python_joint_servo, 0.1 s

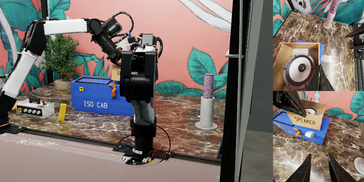R joints 14 40 40 -32 -8 -6, 250 -211 195, 74 34 -58, 42 -91 0, 41. L joints -46 122 124 -56 25 25, 350 -102 220, 10 -67 -74, -97 -23 8, 4. Camera -973 -642 518, 90 34 -27, 35 -94 0
right.servo_j([0.241, 0.700, 0.699, -0.555, -0.148, -0.106])
right.gripper.move(0.041)
left.servo_j([-0.797, 2.125, 2.164, -0.983, 0.439, 0.436])
left.gripper.move(0.004)

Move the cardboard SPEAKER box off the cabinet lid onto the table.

right.gripper.move(0.040)
left.servo_j([-0.797, 2.113, 2.197, -0.927, 0.439, 0.449])
left.gripper.move(0.000)
